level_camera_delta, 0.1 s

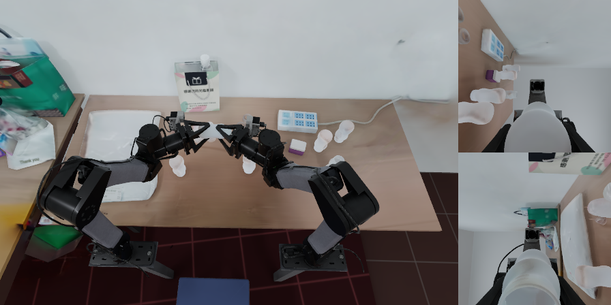R -32 692 482, -83 2 55, 1 100 -2, 50. L -80 693 490, 90 2 43, 2 -100 1, 53. Camera 914, -1 86 51, 100 1 0

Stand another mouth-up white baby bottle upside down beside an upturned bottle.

R500500500500500500499 L500500500500500500494
